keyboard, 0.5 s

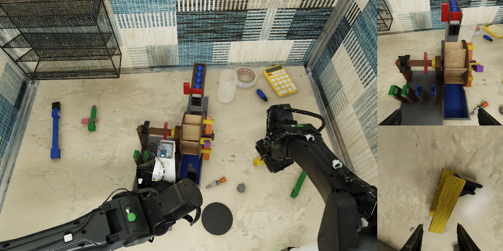R 240 764 307, 1 98 17, 45 15 -88, 43. L -52 623 230, 10 56 82, 99 0 -12, 94. Camera 827, -1 87 49, 100 1 0

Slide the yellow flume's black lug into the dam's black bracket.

R> a3 f3 s4 i2 e12 j4
